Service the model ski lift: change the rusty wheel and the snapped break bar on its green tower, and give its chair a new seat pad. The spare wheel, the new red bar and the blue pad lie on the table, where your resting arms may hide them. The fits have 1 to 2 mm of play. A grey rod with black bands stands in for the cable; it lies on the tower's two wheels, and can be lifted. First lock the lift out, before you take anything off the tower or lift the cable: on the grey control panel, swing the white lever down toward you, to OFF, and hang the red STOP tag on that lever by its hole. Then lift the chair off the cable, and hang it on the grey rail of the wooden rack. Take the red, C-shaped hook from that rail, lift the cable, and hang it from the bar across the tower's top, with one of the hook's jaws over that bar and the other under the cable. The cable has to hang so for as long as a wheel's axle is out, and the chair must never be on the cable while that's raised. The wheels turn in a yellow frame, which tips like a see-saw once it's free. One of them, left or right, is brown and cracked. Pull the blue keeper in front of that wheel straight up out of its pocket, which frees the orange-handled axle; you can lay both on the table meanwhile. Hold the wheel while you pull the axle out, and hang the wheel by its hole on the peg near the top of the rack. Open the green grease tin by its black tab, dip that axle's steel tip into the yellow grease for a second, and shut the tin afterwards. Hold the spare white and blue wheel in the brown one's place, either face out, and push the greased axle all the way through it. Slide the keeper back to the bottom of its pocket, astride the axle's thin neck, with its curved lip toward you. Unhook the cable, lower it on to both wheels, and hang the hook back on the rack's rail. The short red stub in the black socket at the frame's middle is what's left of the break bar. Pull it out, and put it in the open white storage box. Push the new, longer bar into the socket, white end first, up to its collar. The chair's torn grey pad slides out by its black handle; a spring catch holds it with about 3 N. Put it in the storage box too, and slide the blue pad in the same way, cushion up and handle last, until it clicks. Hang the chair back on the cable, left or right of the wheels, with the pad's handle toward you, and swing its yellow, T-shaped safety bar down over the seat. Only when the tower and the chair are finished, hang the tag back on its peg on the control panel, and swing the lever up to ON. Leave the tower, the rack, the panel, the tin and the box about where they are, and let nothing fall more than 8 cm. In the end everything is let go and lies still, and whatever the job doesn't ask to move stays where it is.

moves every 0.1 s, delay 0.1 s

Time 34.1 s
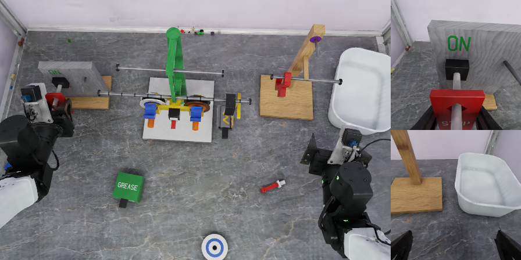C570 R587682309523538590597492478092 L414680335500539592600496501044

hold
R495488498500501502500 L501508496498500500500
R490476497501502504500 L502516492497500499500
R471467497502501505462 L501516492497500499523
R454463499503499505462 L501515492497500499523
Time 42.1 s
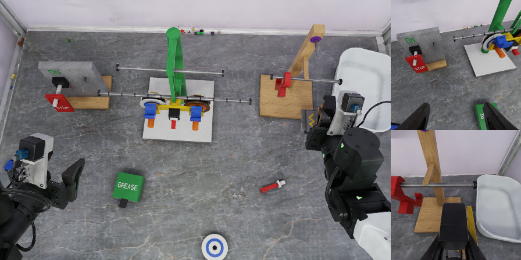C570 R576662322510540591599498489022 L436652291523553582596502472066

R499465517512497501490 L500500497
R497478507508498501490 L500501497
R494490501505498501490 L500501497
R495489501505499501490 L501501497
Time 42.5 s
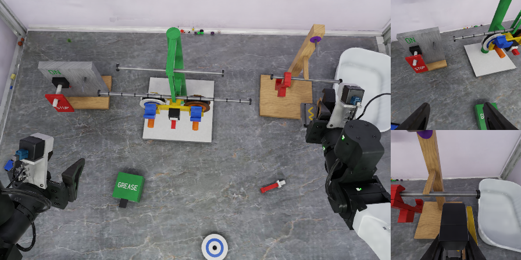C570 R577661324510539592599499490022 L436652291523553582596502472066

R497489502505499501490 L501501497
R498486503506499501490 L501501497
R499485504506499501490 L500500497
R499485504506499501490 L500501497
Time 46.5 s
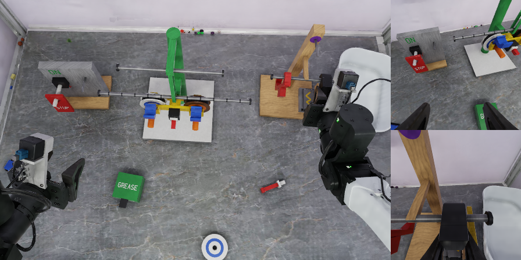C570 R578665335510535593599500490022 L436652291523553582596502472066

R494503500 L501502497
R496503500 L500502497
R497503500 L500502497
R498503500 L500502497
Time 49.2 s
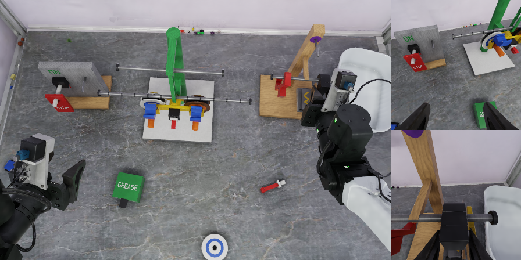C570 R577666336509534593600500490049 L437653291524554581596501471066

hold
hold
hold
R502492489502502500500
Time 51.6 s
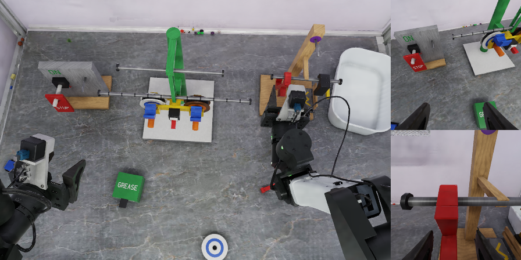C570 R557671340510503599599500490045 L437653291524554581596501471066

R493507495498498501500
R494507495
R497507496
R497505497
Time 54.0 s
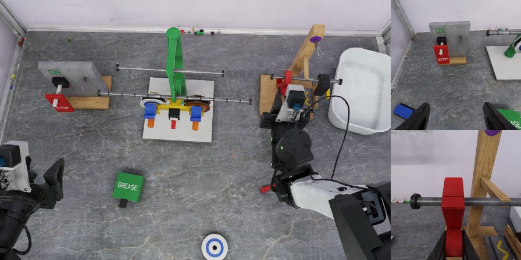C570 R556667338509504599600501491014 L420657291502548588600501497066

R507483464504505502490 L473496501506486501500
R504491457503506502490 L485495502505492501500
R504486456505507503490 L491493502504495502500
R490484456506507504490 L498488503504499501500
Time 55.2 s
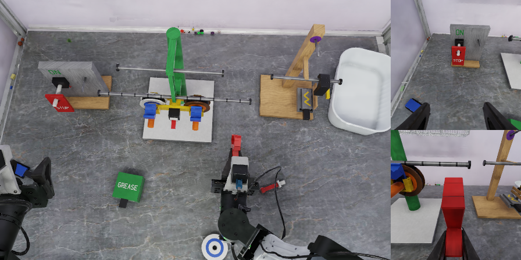C570 R520673297507506600600499493014 L415657291494546589600500507066

R451504469500507497490 L501484503504500502500
R448502474500506496490 L501486503503500502500
R445499478500505496490 L500492502
R442494487500504496490 L499496501
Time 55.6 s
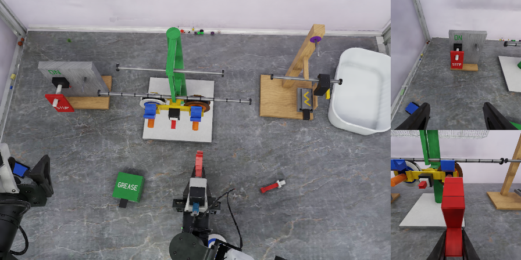C570 R499674288506505600600499494014 L416654291495543590600500505066

R440491495500503496490 L499497501
R441488511500503494490 L499497501
R444487524499502492490 L498497501
R450483537500502492490 L498497501
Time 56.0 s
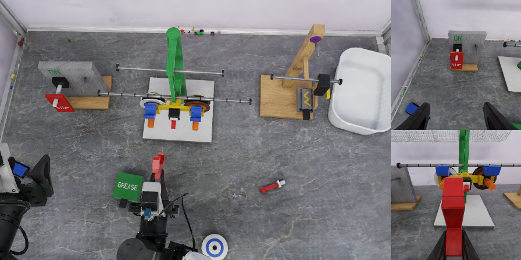C570 R476670289505504600600502495014 L416654291495543590600501505066

R454480544500501492490 L498497501
R467478554500501494490 L498497501
R475476559500501496490 L498497501
R487481552500501495490 L498497501
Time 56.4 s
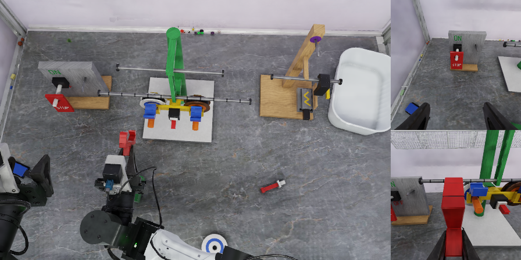C570 R463663304506503600600503494014 L416654291495543590600501505066

R494488545500500495490 L498498501
R499496535499500493490 L499499500
R499500531499500494490
R500498529499500495490
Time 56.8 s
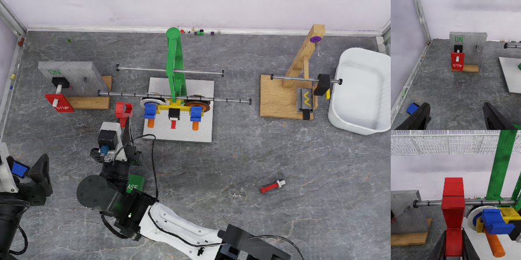C570 R463660316507502600600501493014 L415653291494543590600501506066

R502495528499501497490
R503494521
R502495513
R498501502500499499490
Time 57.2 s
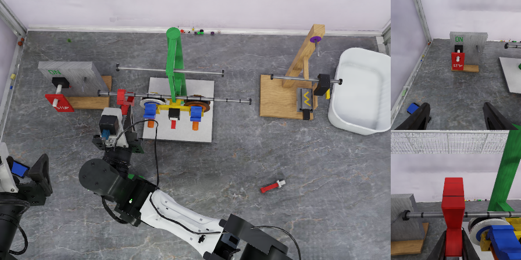C570 R464660322508503600600500492014 L415653291494543590600501506066

R494506494500498500490
R496506495
R498506497
R498504499
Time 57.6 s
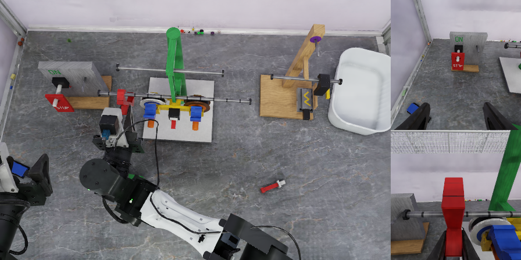C570 R463660321507503600600501493014 L415653291494543590600501506066

R500502501
hold
hold
hold
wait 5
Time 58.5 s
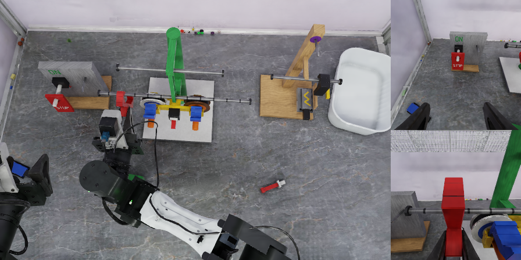C570 R463661321506503600600500494014 L415653291494543590600501506066

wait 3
R502473499501500503490
R504447497502500505490
R505439497502500506490
R506430497503500507490
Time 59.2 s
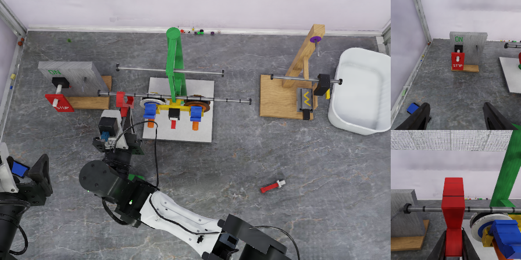C570 R463661321507504600600498494014 L415653291494543590600501506066

R510434498503500506490
R515448500502500503490
R521455501503500502490
R527453502504500503490
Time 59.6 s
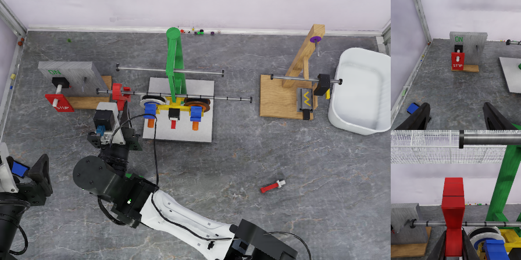C570 R464652320505504600600499495014 L415653291494543590600501506066

R531447502505500505490
R532440501506500507490
R533435500507500508490
R533435500507501509490
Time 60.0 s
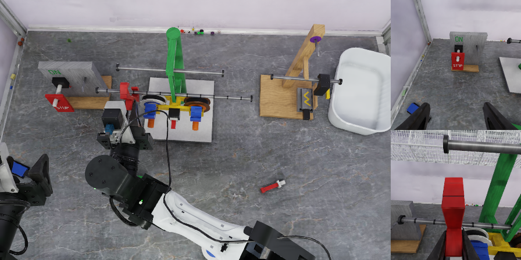C570 R470648320502504600600495498014 L415653291494543590600501506066

R533444500505501507490 L501516492496497499500
R533453499502501505490 L502533484491494499500
R530455500498501506490 L517545476489496499478
R526454501494502507490 L529554470487499499478
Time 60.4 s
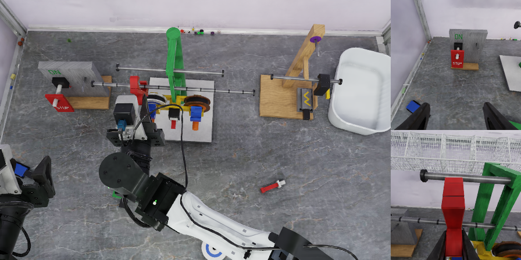C570 R476642320501504600600495500014 L418658289493546589600502507056

R522455501491502507490 L536552469488501499488
R519457501489503507490 L533549471490500500500
R515474503486503504490 L528549474490498500500
R512492504483503500490 L524546475491497500500
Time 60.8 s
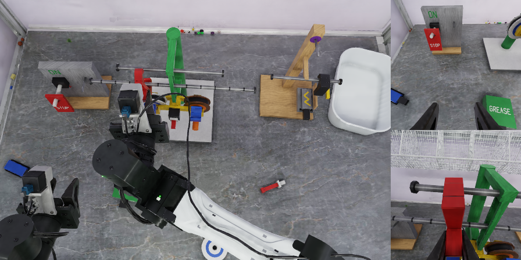C570 R477638320500517599600497500014 L435669280505551586600501494045

R513495503483503499490 L522543477492496499500
R514499503482504498490 L522540479493495499500
R513496504484504499490 L532540479493501499500
R512489505485504501490 L542540479494506500500
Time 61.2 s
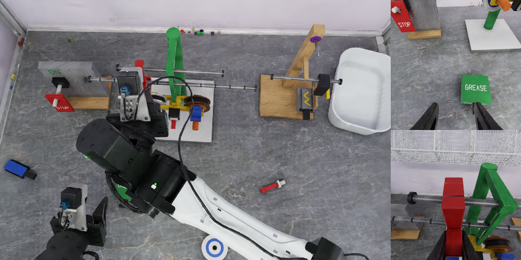C570 R477636321501533594600497500014 L449679271514558580599499484045

R510484506491504504490 L530538489496504500500
R507481508495504507490 L517533501499501500500
R512479504501504507490 L500528514502495499500
R515475501505504507490 L496524518503496499500
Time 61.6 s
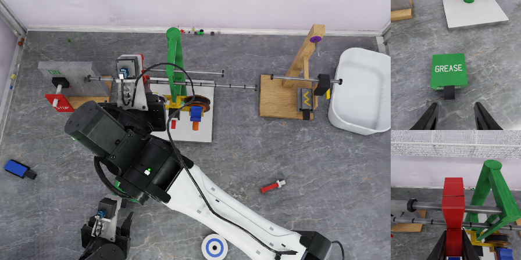C570 R476634322500541591600500500014 L458691268518563575597500476045

R516484499506503505490 L491526515501496501500
R516483498506503504490 L489528510498498504500
R515472498507503505490 L493521504498499503500
R514471499506503504490 L496513501
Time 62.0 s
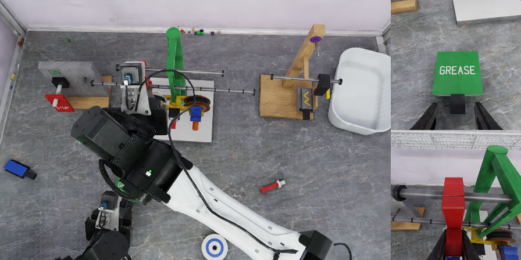C570 R477640322500541591600500500014 L455698272511565575598504482045

R506487498503502502490 L501502500501501498500
R499503498500501500490 L505495500502501496500
R499503498 L502498499
R501502499 L500502498
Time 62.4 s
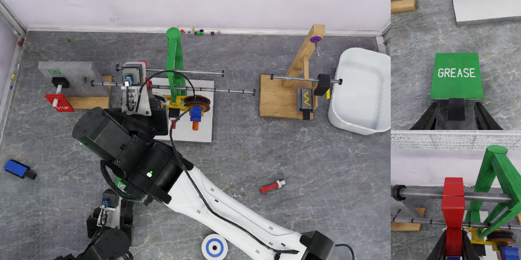C570 R477640322500541591600500500014 L457697273514563577598501481045

R502502500 L499504498
R502502500 L498504498
R502502500 L498504498
R502502500 L498504498
R502502500 L498505498
R502502500 L498505498
R502501500 L498504498
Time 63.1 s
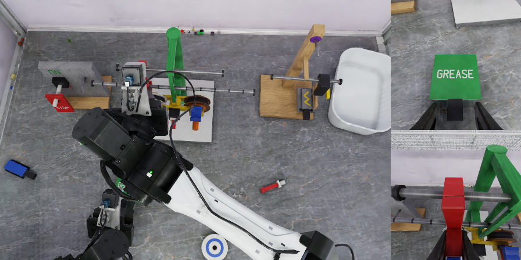C570 R477640322500540591600501499014 L457697273514563576598501481045

R502501500 L498504498
R502501500 L498504498
R502501500 L498504498
R502502500 L498504498
R502501500 L498504498
R502501500 L498504498
R502501500 L498504498
R502501500 L498504498
R502501500 L498504498
R502501500 L498504498
L498504498
L498503499
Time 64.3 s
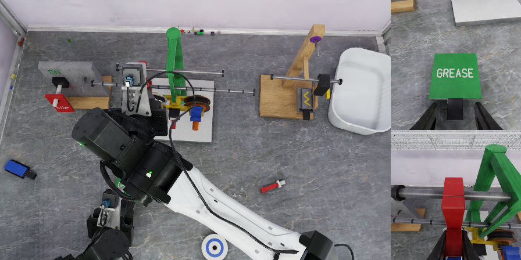C570 R477640322501540592600501499014 L457697273514563576598501481045

L499502499
L499501499
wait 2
R501501500500500499531
R501501500500500499531
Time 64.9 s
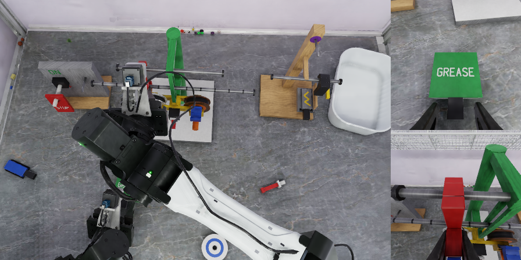C570 R477640322501540591600501499020 L457697272514564576598501481045

R501500500500500499524
R500499500
R500498500
R499497500
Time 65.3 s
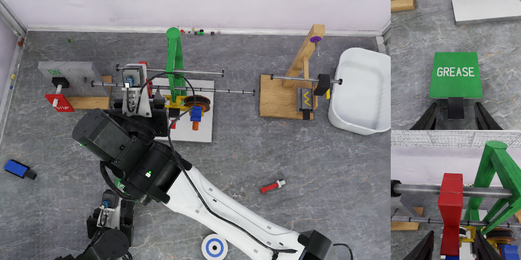C570 R478641322502541591600499499044 L457698272514564576598501481045

R507488488502502502500
R514480476503504503500
R509475465505503505500
R500461457508501510500
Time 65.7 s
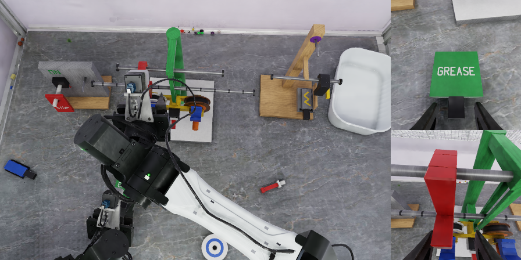C570 R479646318506543590600494496044 L457698272514564576598501481044

R497456460513499514500
R500461465516499514500
R510475477517500512513 L500500500500500500468
R515482486518501511513 L500500500500500500468
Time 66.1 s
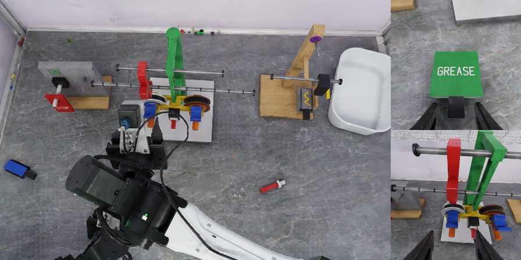C570 R478644305502535594600497498050 L457698272514564576598501481030

R524484498518502511507 L494505493490502505483
R529481505518503511500 L489510487480503509495
R531476508518503512500 L489505486472503510494
R532473510518503513500 L489502487468502511494
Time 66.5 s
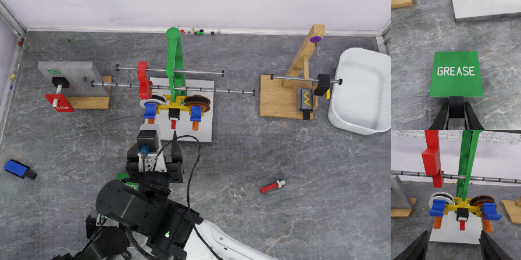C570 R487653303504524597600495497056 L456696272514570570598501480018

R534476513517502511500 L491498488467502510505
R535479514516500510500 L491497487466502509500
R532489518513500507500 L491496487466502508500
R527498522510500504500 L491495486466502508500
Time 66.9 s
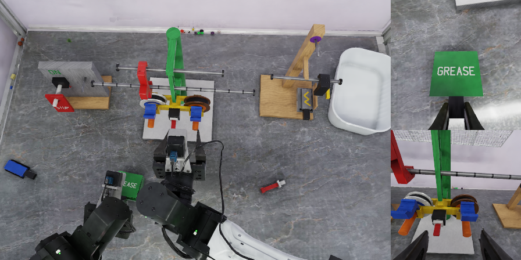C570 R500659307509515598599494492056 L457691273509587549598501481018

R512489526509498507500 L491495486466503508500
R499485528508497508500 L490496484465503508500
R494490525506496506500 L491496485465502507500
R494493523505497504500 L491495487465502507500
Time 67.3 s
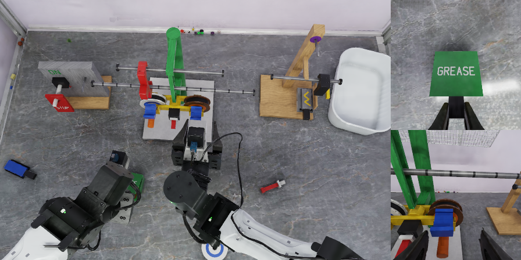C570 R506661314512511599599495489056 L457687275504597523598501480018

R493489515504496504500 L493496492468501506500
R493484509504496505500 L495496498470501505500
R488481502504495506500 L496498499476501504500
R484482497504494507500 L496501500482501503500
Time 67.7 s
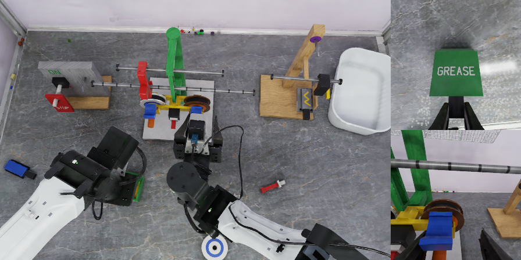C570 R506664317512512599599494489056 L457683278499600499598501480018

R484482498504494507500 L495504495488501502500
R487482499504495507500 L495505495491500502500
R488482500504495507500 L499502497496500500500
R489482500504496507500 L503499498499499500500
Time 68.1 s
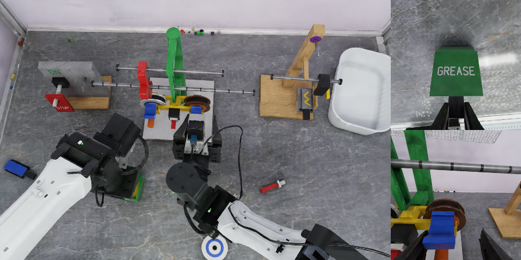C570 R506664317511512599599494490056 L457683279498600494598501480018

R489482500504496507500 L502499498
R489482500504496507500 L501499499
R489482500504496507500
R489482500504496507500 L501499499
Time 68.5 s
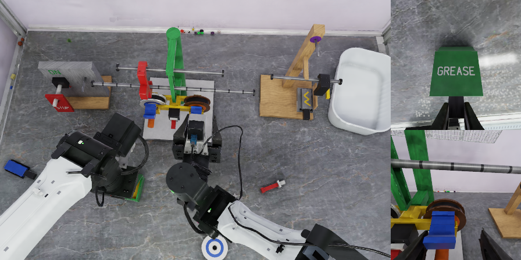C570 R506663317511512599599495490056 L458683278498600494598501480018

R490483500503496506500
R492485500503497505500 L501499499
R493486500503497505500
R493486500503497505500
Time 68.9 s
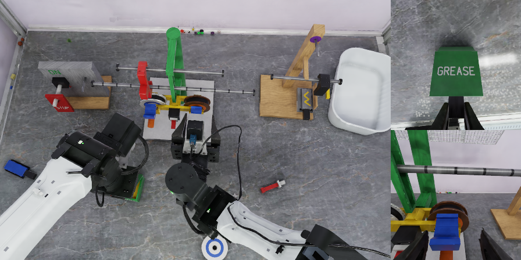C570 R505663317510511599599496491056 L458683278498600494598501481018

R493486500503497505500
R493486500503497504500
R493487500503497504500
R494487500503497504500
R494487500503497504500
R494487500502497504500
R494488500502497504500
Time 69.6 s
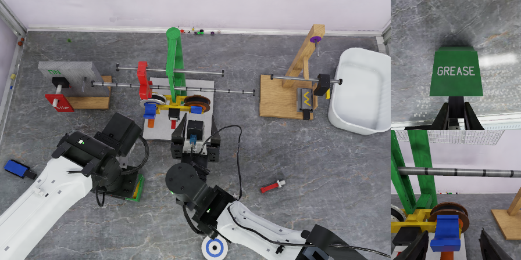C570 R505662317510511599600497491056 L458683278498600494598501481018

R494488500502497504500
R494488500502497503500
R494488500502497503500
R494488500502497503500
R494488500502497503500
R494488500502498503500
R495488500502498503500
R496489500502498503500
